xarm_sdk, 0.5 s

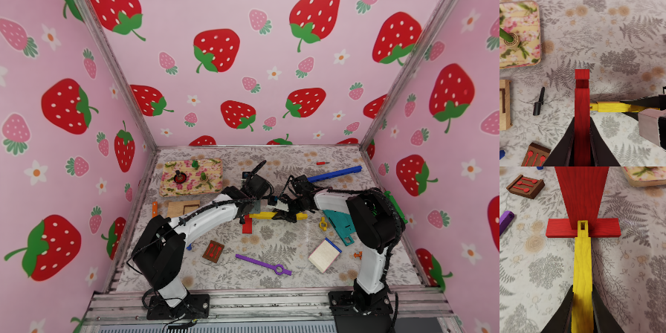R 321 -43 29, 2 70 -72, 100 -4 -1, 22. L 324 73 131, 52 -4 -86, -5 -100 2, 16. Camera -107 71 893, 63 -1 -78, -2 -100 0
right.set_servo_cartesian([321.2, -43.0, 29.3, -179.2, -44.3, 87.0])
right.set_gripper_position(195)
left.set_servo_cartesian([324.1, 73.0, 130.9, 178.8, -31.1, -2.1])
left.set_gripper_position(147)

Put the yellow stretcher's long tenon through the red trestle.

right.set_servo_cartesian([322.5, -23.9, 29.9, -179.4, -44.4, 87.1])
right.set_gripper_position(0)
left.set_servo_cartesian([319.5, 75.6, 123.9, 179.7, -29.6, -2.5])
left.set_gripper_position(0)
